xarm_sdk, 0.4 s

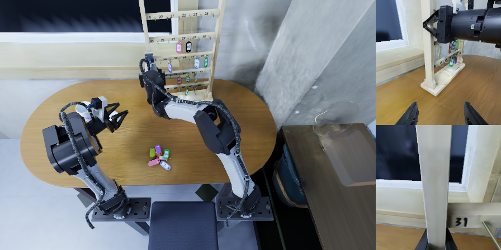R 517 136 244, 99 16 -1, 16 -99 0, 14. L 350 253 165, 72 -70 0, -70 -72 3, 55. Camera -172 5 835, 55 -3 -83, -1 -100 2
right.set_servo_cartesian([517.1, 136.4, 244.0, -161.3, -89.3, -9.6])
right.set_gripper_position(130)
left.set_servo_cartesian([350.4, 252.9, 165.4, 99.4, -88.5, 36.3])
left.set_gripper_position(503)

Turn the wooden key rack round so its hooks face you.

right.set_servo_cartesian([522.6, 113.4, 243.1, -164.9, -89.1, -12.6])
right.set_gripper_position(0)
left.set_gripper_position(510)
